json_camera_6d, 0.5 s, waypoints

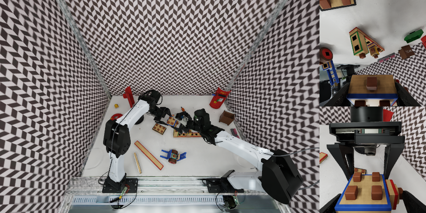R 102 93 709, -75 -12 65, 40 -86 30, 89. L 58 92 737, 71 54 46, 45 -84 30, 64. Camera 797, -1 -63 -78
{"right": {"position": [0.102, 0.093, 0.709], "rotation": [-0.526, -0.486, -0.698, 0.404, -0.865, 0.298], "gripper": 0.089}, "left": {"position": [0.058, 0.092, 0.737], "rotation": [-0.544, 0.007, 0.839, 0.447, -0.844, 0.297], "gripper": 0.064}}

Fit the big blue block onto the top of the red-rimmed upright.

{"right": {"position": [0.102, 0.099, 0.710], "rotation": [-0.539, -0.495, -0.682, 0.409, -0.861, 0.302], "gripper": 0.090}, "left": {"position": [0.055, 0.089, 0.742], "rotation": [-0.559, 0.009, 0.829, 0.433, -0.850, 0.300], "gripper": 0.023}}
